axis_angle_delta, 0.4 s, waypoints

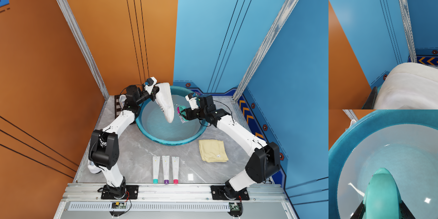R 392 -60 229, 53 60 -60, 50 -79 -35, 44. L 494 89 361, 65 -76 11, -71 -65 -29, 15. Camera -124 57 882, 64 1 -77, 1 -100 0

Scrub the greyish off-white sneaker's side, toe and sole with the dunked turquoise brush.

right position: 1.9 2.6 -8.2; rotation: -0.98 0.14 0.17 19.5; gripper: 3.4
left position: -1.0 3.8 -1.0; rotation: 0.75 -0.14 0.65 14.4; gripper: 0.0
